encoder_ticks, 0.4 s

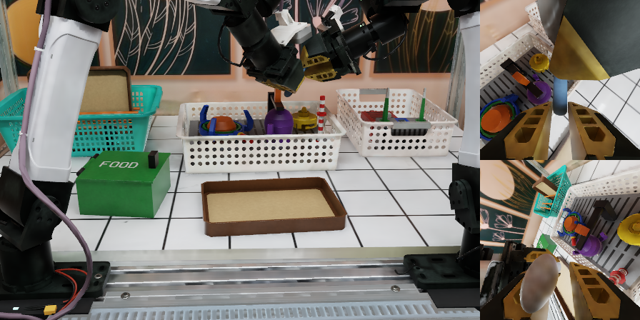R joints 8 105 87 -44 -56 3, 400 -120 207, 17 85 -50, 41 -52 -75, 22. L joints -45 111 96 -32 3 0, 366 -81 179, 43 -52 -74, -74 -67 3, 18. Camera -572 51 403, 93 -4 -37, -4 -100 0
2133,3239,3037,1545,1413,2078,22,1531,3315,3142,1683,2081,2050,18

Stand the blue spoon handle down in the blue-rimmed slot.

2133,3228,3033,1551,1414,2078,22,1531,3315,3142,1683,2081,2050,5
